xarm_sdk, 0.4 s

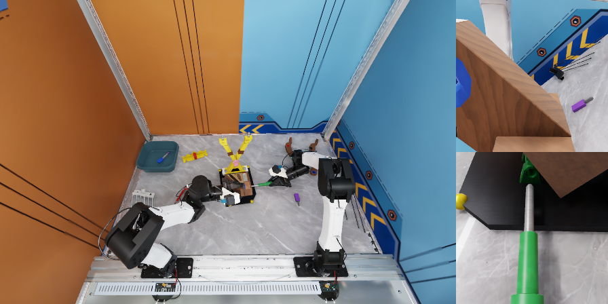R 370 -159 29, -12 82 -56, 99 14 0, 20. L 236 -12 213, 13 -99 0, -70 -9 -71, 33. Camera -129 51 876, 64 1 -76, 0 -100 -1
right.set_servo_cartesian([369.9, -159.5, 29.2, -179.8, -55.9, 98.0])
right.set_gripper_position(176)
left.set_servo_cartesian([235.5, -12.2, 212.9, -89.8, -44.7, -172.7])
left.set_gripper_position(294)

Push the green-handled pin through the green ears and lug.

right.set_servo_cartesian([370.8, -149.0, 30.3, -180.6, -55.6, 98.2])
right.set_gripper_position(0)
left.set_servo_cartesian([234.7, -11.9, 215.8, -89.0, -44.2, -173.3])
left.set_gripper_position(0)
